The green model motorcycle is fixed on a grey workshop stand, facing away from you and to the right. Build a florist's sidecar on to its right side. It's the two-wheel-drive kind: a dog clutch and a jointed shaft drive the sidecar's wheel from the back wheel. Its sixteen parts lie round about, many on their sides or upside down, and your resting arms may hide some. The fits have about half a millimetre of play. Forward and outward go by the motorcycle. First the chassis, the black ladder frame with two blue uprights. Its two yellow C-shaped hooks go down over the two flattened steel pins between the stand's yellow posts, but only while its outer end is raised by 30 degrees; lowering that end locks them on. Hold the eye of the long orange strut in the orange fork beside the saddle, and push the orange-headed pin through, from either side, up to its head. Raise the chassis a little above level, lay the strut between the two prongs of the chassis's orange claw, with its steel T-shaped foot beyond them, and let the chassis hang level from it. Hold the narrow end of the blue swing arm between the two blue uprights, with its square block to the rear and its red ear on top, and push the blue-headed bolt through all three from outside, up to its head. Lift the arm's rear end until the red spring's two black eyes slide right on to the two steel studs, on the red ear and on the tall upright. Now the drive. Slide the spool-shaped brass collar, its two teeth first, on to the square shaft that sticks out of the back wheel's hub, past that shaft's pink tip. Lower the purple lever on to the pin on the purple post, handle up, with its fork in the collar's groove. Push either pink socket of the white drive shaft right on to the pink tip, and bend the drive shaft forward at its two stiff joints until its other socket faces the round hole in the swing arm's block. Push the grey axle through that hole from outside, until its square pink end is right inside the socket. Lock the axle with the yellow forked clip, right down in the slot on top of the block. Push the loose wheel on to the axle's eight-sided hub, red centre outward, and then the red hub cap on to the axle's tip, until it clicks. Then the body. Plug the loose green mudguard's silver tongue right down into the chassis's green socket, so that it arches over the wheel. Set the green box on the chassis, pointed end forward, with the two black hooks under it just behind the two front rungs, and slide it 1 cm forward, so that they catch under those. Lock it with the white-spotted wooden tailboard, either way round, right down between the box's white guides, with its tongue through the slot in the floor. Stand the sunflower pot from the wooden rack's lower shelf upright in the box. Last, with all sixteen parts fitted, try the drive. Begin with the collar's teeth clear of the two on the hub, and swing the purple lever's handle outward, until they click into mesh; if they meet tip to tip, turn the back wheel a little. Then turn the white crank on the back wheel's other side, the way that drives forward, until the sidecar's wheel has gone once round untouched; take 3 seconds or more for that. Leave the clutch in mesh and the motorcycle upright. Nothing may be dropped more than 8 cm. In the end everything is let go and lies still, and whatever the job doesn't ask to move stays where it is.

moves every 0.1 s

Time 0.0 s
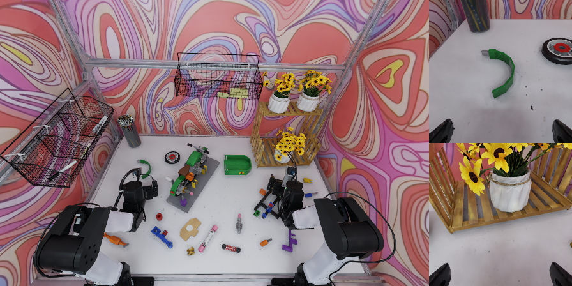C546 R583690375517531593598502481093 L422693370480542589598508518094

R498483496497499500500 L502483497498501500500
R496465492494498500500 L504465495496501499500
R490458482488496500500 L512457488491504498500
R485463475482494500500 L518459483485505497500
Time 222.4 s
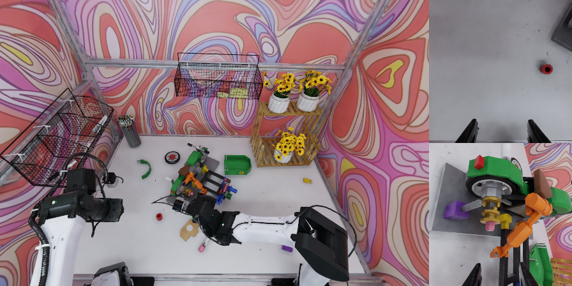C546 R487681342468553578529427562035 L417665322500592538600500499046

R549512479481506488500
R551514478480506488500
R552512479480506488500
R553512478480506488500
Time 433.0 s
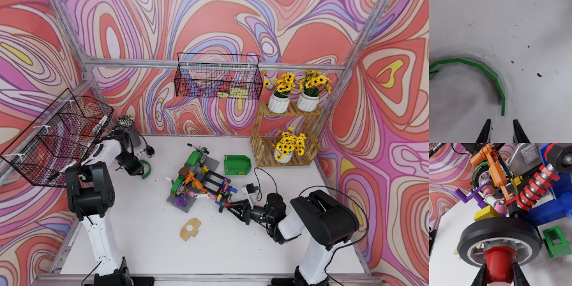C546 R518692340408520534539555574023 L416696384519597517565500424019

R499498502
R500498501
R500499501
hold
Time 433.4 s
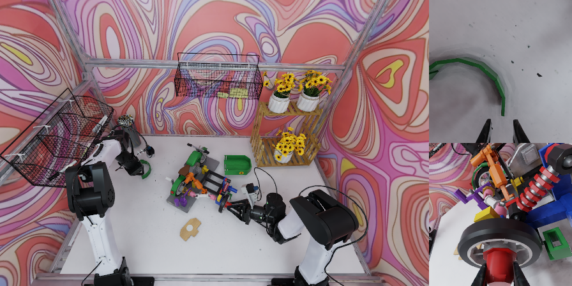C546 R518692340408520534539555574023 L416696384519597517565500424019

R500499500501500500516
R500499500501500500516
R500499500501500500514
hold
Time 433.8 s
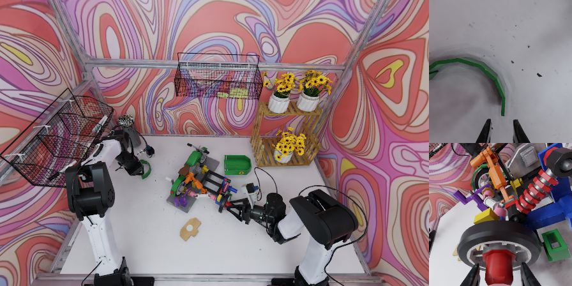C546 R518692340408519535540554574038 L416696384519597517565500424019

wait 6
R505500495499499500500 L500507502501499500500
R510500491499498499500 L500514505503499500500
R518498490 L500518505
R521496490 L501520503
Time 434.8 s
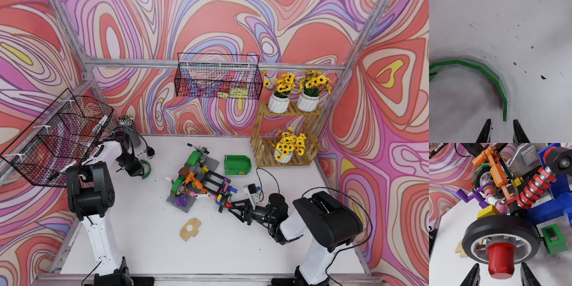C546 R520691339408519535539554574038 L416699384519597518565501424019

R520497491500499500500 L502517504
R516500490 L503515504
R513501490 L503514502
R511499492 L504513501
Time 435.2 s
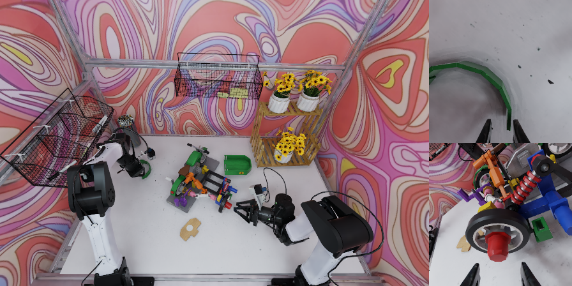C546 R525690338408519535540554574038 L415701385519596520565503424019

R507499493 L505514499498499499500
R505501493 L505515498
R503503493 L506517497497500499500
R503503494 L506515497497500499500
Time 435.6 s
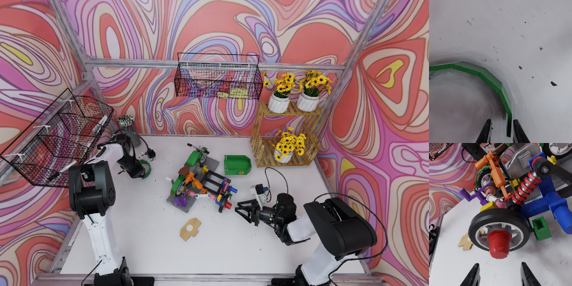C546 R526690338408519534539554575038 L415703385519596518565502424019

R503502494 L505512497
R503502495 L504510498
R502501496 L504508498
R501500498 L504507498
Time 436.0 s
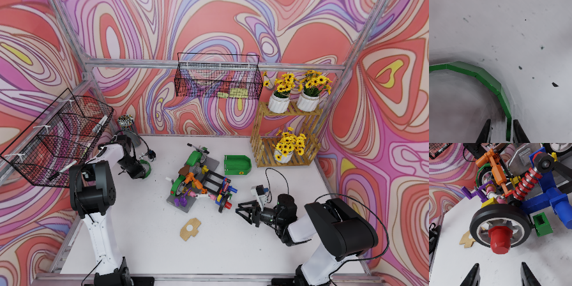C546 R526690336408519534539554575038 L415704385519597518565501424019

L504507498
L504507498
L504506499
L503503500
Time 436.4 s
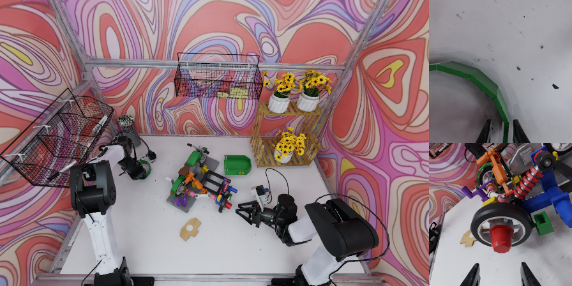C546 R526690336408519533538554575038 L416706384519597516565500424019

L502501500
hold
L500499500500499500481
L500498500501499500481
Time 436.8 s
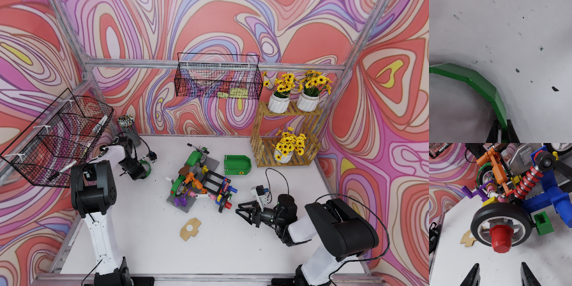C546 R526690336408519533538554575038 L416707384519597516566500424005

L500498500501500500494
L500498500
L500498500
L500498500
L500498500
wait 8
L501489496499500499497
L501479493497500499497
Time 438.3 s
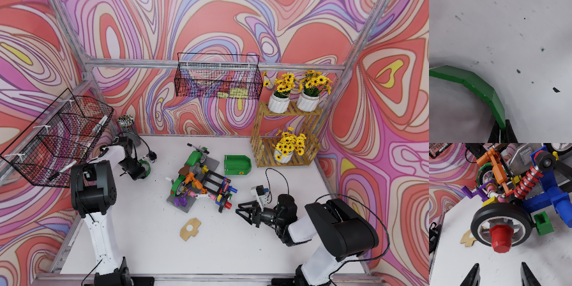C546 R526690336408519533538554575038 L416707384519597516566500425004

L504467495499500499497
L506456500502500500497
L512447501504500500497
L517444498504500500497
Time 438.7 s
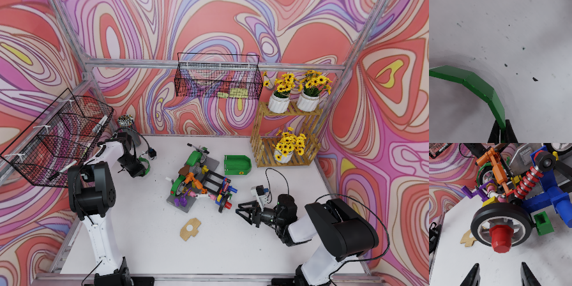C546 R526690336408519533538554575038 L418697383520597516565499424004

L521445494
L515460494
L516464491499498497497
L519465489498498493497
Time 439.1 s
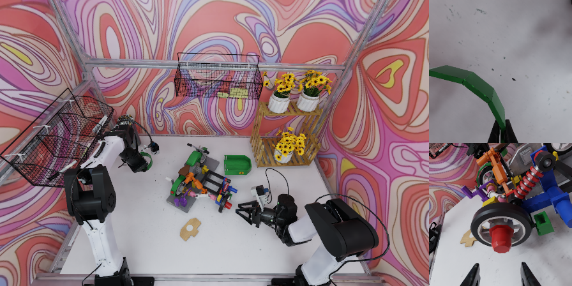C546 R526690336408519533538554575038 L424687381521597516564499423004

L523462488499499491497
L530457487500500486497
L534455485500500482497
L531461487499500482497
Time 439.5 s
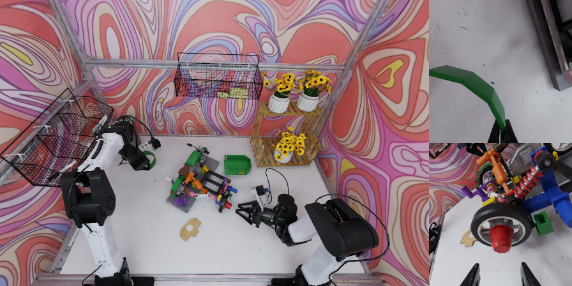C546 R526690336408519533538554575038 L431678377532594514563490423004

L533463485499500480497
L537464483498501478497
L534467485499501480497
L538467483499501479497
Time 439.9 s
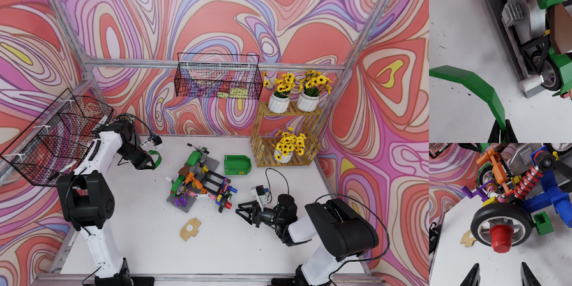C546 R526690336408519533538554575038 L440670373547587512560478423004

L540468482498501478497
L536473482498501480497
L538473481497501478497
L540474480497501477497
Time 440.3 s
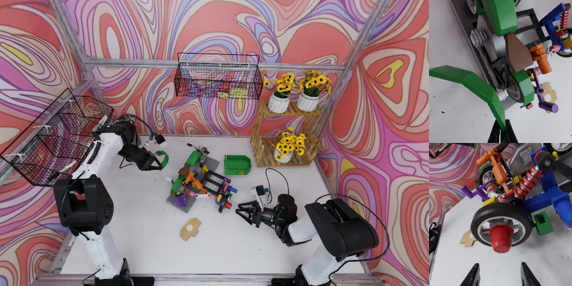C546 R526690336408519533538554575038 L448665368560579509555467423004

L536475483497501479497
L538474484499501478497
L540473485500501477497
L536476486500500479497
